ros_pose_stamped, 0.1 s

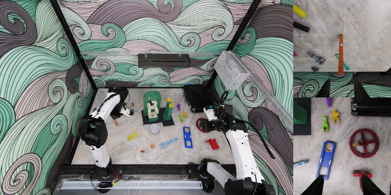R 236 -321 190, 47 6 -88, 13 -99 0, 60. L 321 278 157, -1 33 -94, -100 0 1, 37. Camera -126 57 887, 64 0 -76, 0 -100 0
right_pose: {position: {x: 0.2359, y: -0.3208, z: 0.1902}, orientation: {x: -0.967, y: -0.066, z: -0.246, w: 0.015}}
right_gripper: {position: 0.0600}
left_pose: {position: {x: 0.3211, y: 0.2778, z: 0.1568}, orientation: {x: -0.697, y: 0.697, z: 0.121, w: 0.116}}
left_gripper: {position: 0.0372}

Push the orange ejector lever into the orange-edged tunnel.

right_pose: {position: {x: 0.2357, y: -0.3206, z: 0.1901}, orientation: {x: -0.967, y: -0.065, z: -0.245, w: 0.015}}
left_pose: {position: {x: 0.3232, y: 0.2770, z: 0.1564}, orientation: {x: -0.698, y: 0.697, z: 0.116, w: 0.117}}
left_gripper: {position: 0.0382}
